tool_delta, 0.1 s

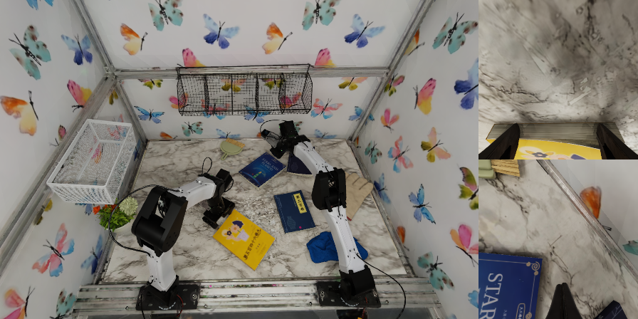R 174 824 762, -26 77 58, 65 -31 70, 0. L -73 855 389, 14 98 -10, 61 -1 79, 79. Camera 878, 0 77 64, 100 0 0

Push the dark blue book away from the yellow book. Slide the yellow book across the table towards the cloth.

R499500502500500500500 L501499500501500500501
